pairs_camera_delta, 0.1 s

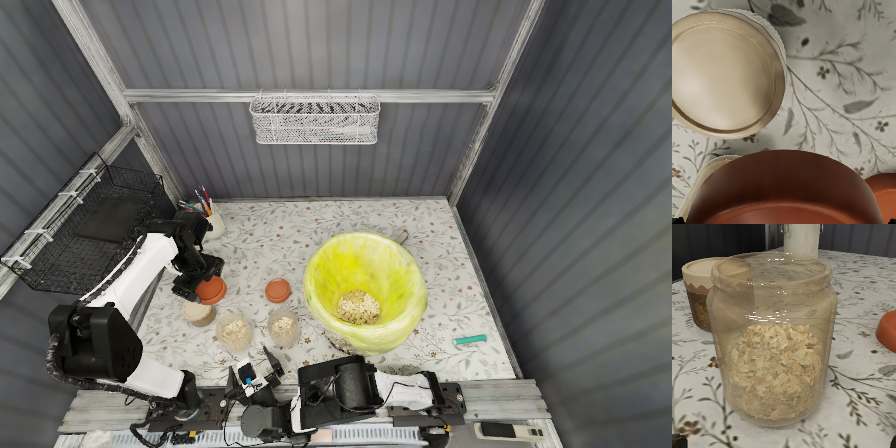R -235 370 773, -51 -59 63, 86 -40 32, 93. L -365 178 807, 0 65 76, 38 -70 60, 84. Camera 883, 0 -65 -76

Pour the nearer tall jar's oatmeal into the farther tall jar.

R: position x=+52 y=+4 z=-9 rotation rx=-0.6 ry=+1.1 rz=+3.6 grip=+1 | L: position x=-13 y=-14 z=+12 rotation rx=-0.1 ry=+0.6 rz=+0.7 grip=-14
